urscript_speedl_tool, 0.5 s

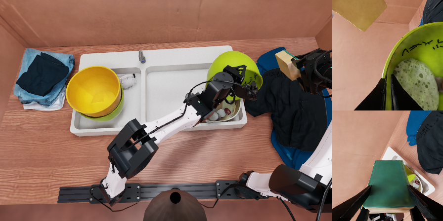R 374 519 347, -18 68 71, 50 69 -53, 55. L 248 599 397, 69 12 72, -1 99 -16, 5. Camera 887, -3 93 38, 100 4 0

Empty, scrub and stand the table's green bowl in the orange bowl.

speedl(in_tool([0.000, 0.000, 0.000, 0.00, 0.00, 0.00]), a=5) # right
rq_move(215) # right
speedl(in_tool([0.068, 0.019, -0.082, 0.41, 0.19, 0.38]), a=5) # left
rq_move(255) # left
